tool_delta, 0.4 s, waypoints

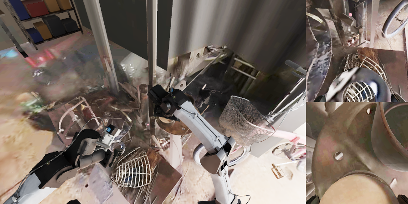R 75 609 471, 10 86 51, 97 2 -23, 83. L -161 593 279, 43 69 58, 80 0 -60, 69. Camera 1665, 0 74 67, 100 0 0

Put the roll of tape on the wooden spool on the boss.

R498499507499499499510 L500500500500500500489
